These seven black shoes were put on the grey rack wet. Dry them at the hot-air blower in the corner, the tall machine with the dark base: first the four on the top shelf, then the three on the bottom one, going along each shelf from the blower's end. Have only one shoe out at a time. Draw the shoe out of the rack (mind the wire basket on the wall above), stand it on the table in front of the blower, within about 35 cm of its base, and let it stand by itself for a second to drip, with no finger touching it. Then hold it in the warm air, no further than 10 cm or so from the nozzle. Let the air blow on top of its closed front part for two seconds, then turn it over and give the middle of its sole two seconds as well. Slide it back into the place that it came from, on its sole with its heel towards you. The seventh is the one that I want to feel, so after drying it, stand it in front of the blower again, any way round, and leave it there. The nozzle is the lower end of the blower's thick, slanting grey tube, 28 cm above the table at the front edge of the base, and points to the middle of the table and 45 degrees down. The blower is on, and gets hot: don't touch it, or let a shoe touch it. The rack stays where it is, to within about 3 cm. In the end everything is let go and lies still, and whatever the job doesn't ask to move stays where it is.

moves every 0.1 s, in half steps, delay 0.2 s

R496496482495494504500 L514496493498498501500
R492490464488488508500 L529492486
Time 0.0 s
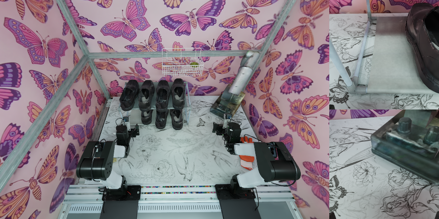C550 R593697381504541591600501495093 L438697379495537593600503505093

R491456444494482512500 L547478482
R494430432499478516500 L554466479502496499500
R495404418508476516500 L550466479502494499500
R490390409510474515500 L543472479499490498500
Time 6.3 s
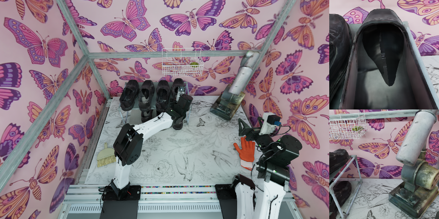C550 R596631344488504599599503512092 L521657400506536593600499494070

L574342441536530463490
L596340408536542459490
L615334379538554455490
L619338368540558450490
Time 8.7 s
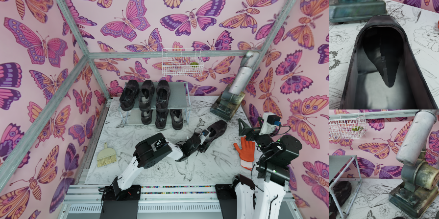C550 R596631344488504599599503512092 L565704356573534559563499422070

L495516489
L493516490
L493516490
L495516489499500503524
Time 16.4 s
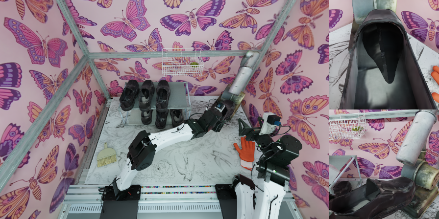C550 R596631344488504599599503512092 L573660366561544565576491435069

L521522503467438374490
L527530509468442367490
L522546514466446368490
L519554513467454370490
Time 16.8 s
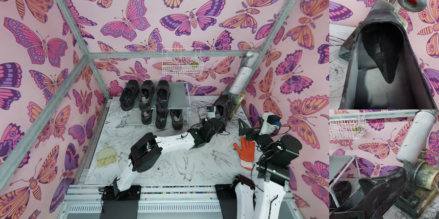C550 R596631344488504599599503512092 L575662365558524578574445462069

L516554510468460371490
L517538507471468370490
L520518506474472366490
L521498503477480363490
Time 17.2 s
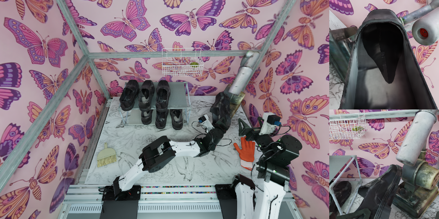C550 R596631344488504599599503512092 L580669367547505588535407487069

L520492500479484362490
L521498497482492369490
L522512494484498377490
L523530492488504408490
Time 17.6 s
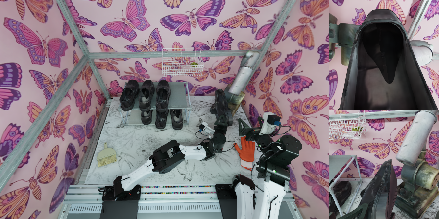C550 R596631344488504599599503512092 L583666369532487594470405497069

L524544491491506438490
L522548490494508469490
L523548489497508488490
L523550489498508501490
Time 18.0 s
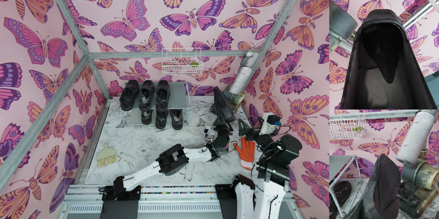C550 R596631344488504599599503512092 L584663370520477595428431498069

L525550488498510505490
L528554489498510510490
L530556488497510512490
L530554488498510514490
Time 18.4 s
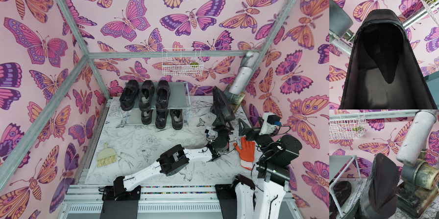C550 R596631344488504599599503512092 L583662370517476596423437497069

L524540491499510512490
L518520496500508509490
L510500498502506504490
L503494501
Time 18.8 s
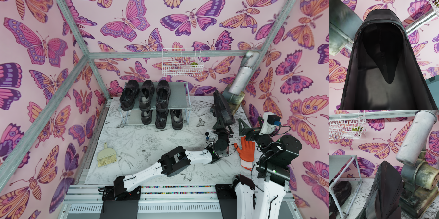C550 R596631344488504599599503512092 L586669368520478595425434501069

L499496503
L497496504
L495496503
L495496503
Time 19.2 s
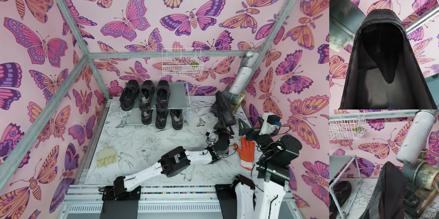C550 R596631344488504599599503512092 L587670368523477595426433502069

L495496503
L496494502
L496494502
L496494500
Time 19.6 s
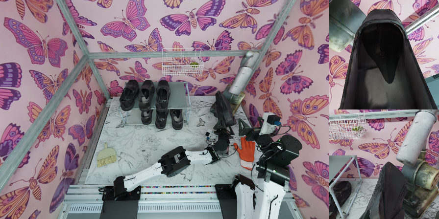C550 R596631344488504599599503512092 L587670368523478595426432502069

L496494502
L497494499
L496490502
L497490499
L496490502
L497492499
L497492499
L497492499
L496492502
L496492502
L498492501
L497492499
L497492499
L498492501
L498494501
L498494501
L499494498
L497490508507498528490
L494488516511496557490
L482488526516496590490
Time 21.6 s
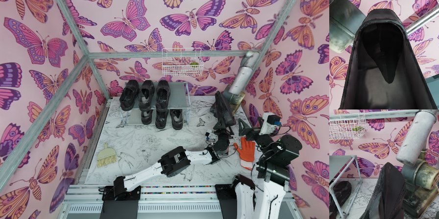C550 R596631344488504599599503512092 L587670368523478595427431502069

L471486541519496610490
L459486548517498629490
L452488549517498638490
L451492541512502647490
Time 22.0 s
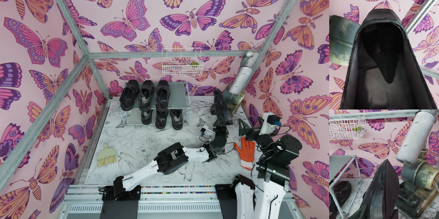C550 R596631344488504599599503512092 L583668371528483594459409496069

L448498531509506650490
L442504523507510654490
L432508521506514657490
L416506524504516658490
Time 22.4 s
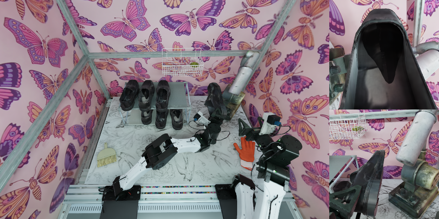C550 R596631344488504599599503512092 L573660378534497594523403489069

L400502527505518659490
L378488536506514648490
L361474544508510638490
L356476555507496607490
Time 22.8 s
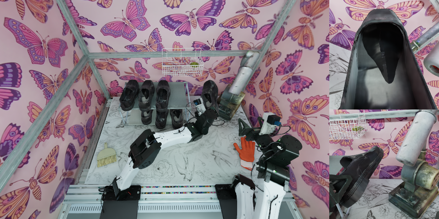C550 R596631344488504599599503512092 L560653382537519591578440480069

L356480564506484583490
L369500564505476557490
L380516559504470540490
L392522553502468528490
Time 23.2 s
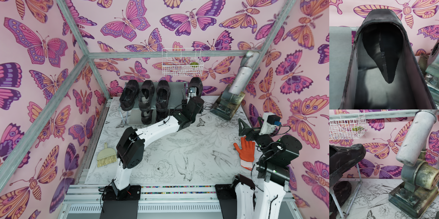C550 R596631344488504599599503512092 L539648391525532591596485478069

L398524546501466521490
L422524537502470514490
L441524526504474509490
L459536513502480510490
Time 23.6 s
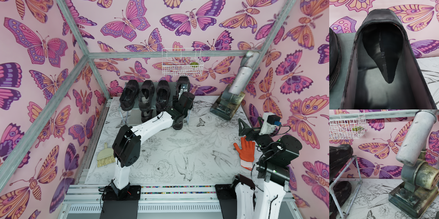C550 R596631344488504599599503512092 L525650399513534593599497487069

L472544507500486509490
L477558502493488514490
L478568500488490517490
L477578498485490520525
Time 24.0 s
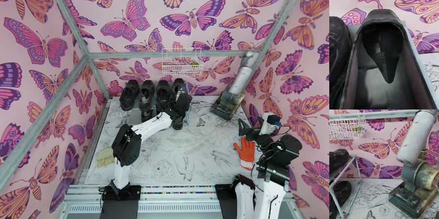C550 R596631344488504599599503512092 L521655399508537593600501491069

L475592494481492525525
L475590481483490524522
L475586465483488524500
L473576444485488520500
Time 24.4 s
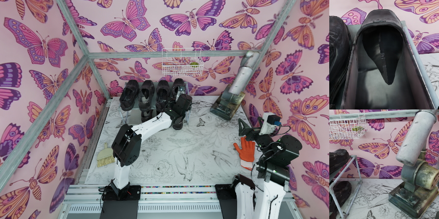C550 R596631344488504599599503512092 L521656399508537593600501491092

L475562428488488517500
L477552418493488512500
L476544421495486509500
L460534420500486509500
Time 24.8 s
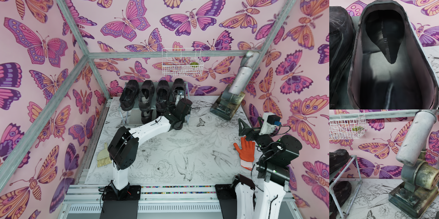C550 R596631344488504599599503512092 L520657392508538592600503491092

L446526415503486507500
L411510416509486509500
L387492421513486509500
L384494442512486512500
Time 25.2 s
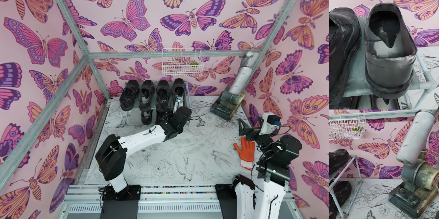C550 R596631344488504599599503512092 L516652377510532594599498490092

L397502460510486515500
L423528479500488520500
L438554490494486525500
L462572498488488526500
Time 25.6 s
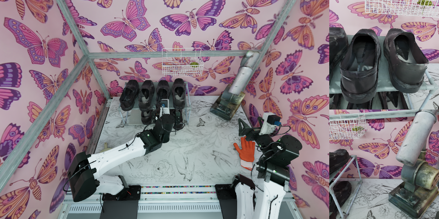C550 R596631344488504599599503512092 L501639365511517598599490491092

L478578504484490527500
L489578510483490526500
L489578510483490526500
L489580510483490526500
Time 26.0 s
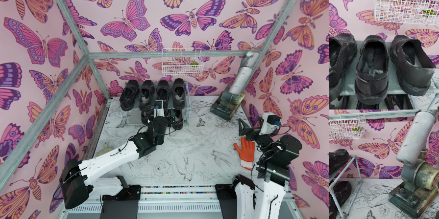C550 R596631344488504599599503512092 L496637364510514599599490492092

L489580510483490526500
L494572510483492524500
L496556506487494519500
L496534502491496513500
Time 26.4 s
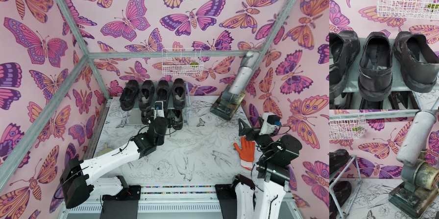C550 R596631344488504599599503512092 L495641364507517598600494494092

L496514500496498506500
hold
hold
hold
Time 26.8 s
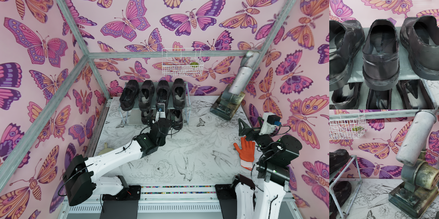C550 R596631344488504599599503512092 L494647365503522597600501496092

hold
L502510519495502498500
L506522535490504498500
L505532562483504497500
L511530579481506493500
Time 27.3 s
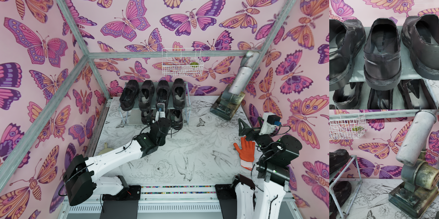C550 R596631344488504599599503512092 L493648366502523597600502498092

L514518591486508489500
L518512593488508488500
L521504587492508488500
L524494579498510490500
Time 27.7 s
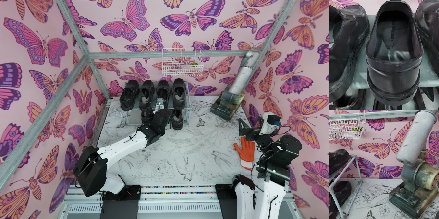C550 R596631344488504599599503512092 L490656379498533594600504501092

L524486564500510491500
L523482553503508492500
L522480541505508491500
L517482532506506493500
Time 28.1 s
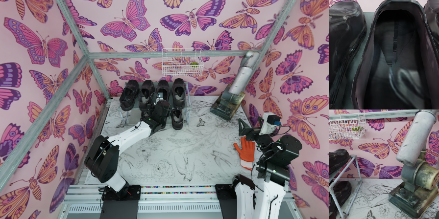C550 R596631344488504599599503512092 L491659392498537593600503501092

L517482521506506493500
L516480515506506493500
L514478511506506493500
L514476511506506493500
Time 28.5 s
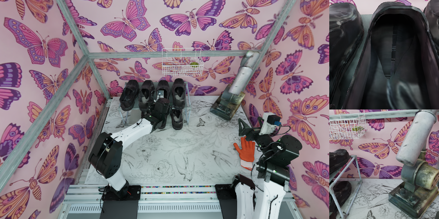C550 R596631344488504599599503512092 L491659395499538593600502500092

L513476509506504493500
L515476508506504493500
L512480507505504496500
L511488504503504496500
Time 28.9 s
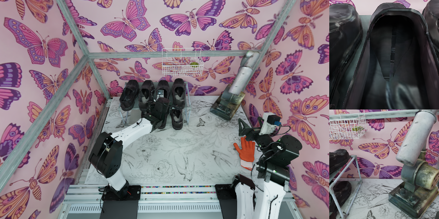C550 R596631344488504599599503512092 L492659396500537593600501500092

L507494501
L503498501
hold
hold
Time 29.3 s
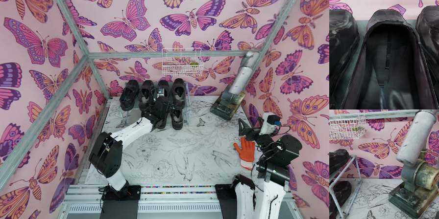C550 R596631344488504599599503512092 L493657397502536593600499498092

hold
hold
L500500500500500500460
L501500502500500500460
L501500502500500500460
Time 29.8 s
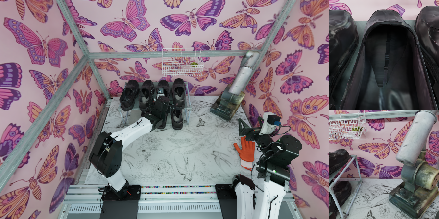C550 R596631344488504599599503512092 L493657397503536593600499497083

L501500502500500500460
L496440500514496496460
L490382498525492492460
L489382472525492506490
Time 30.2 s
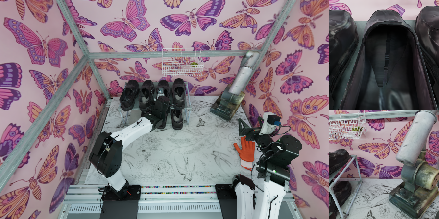C550 R596631344488504599599503512092 L493657397503536593600499497069

L489388448523492516490
L483394426521490525490
L482394411518492529490
L470396404519490535490
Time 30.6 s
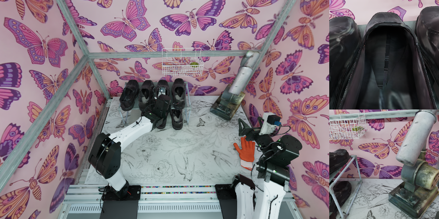C550 R596631344488504599599503512092 L493653394500536593600509497069

L457404401518484542490
L453392387527478543490
L452380376536472543490
L483366371546476513490
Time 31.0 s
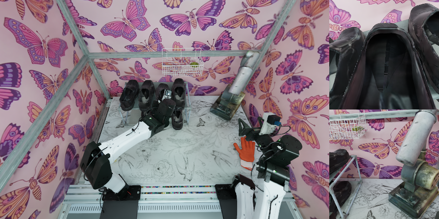C550 R596631344488504599599503512092 L495644380496533594595529494069

L509356374555482485490
L554378399549504454490
L587404423541524436490
L601444452526538439490
